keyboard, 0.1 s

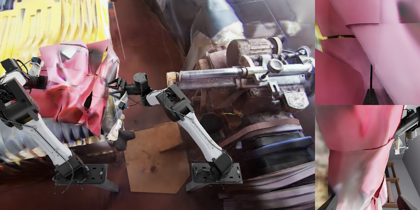R -244 875 542, -100 8 4, -7 -100 6, 79. L -576 847 572, 3 82 57, 99 4 -11, 0. Camera 887, 1 89 46, 100 -1 0

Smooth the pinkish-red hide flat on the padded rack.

R> a2
